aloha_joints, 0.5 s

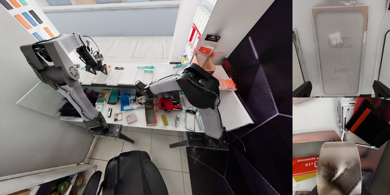R joints 58 128 82 -32 9 -43, 254 54 206, 24 8 -97, 95 17 25, 46. L joints 19 112 103 -74 5 21, 380 432 386, 12 -3 -99, -3 -100 2, 91. Camera -82 5 803, 53 10 -84, 11 -99 -5
[0.333, 1.960, 1.794, -1.285, 0.080, 0.363, 0.99, 1.012, 2.227, 1.428, -0.561, 0.164, -0.759, 0.50]

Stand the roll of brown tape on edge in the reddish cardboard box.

[0.328, 1.975, 1.808, -1.288, 0.056, 0.362, 1.00, 1.012, 2.227, 1.428, -0.561, 0.164, -0.759, 0.02]
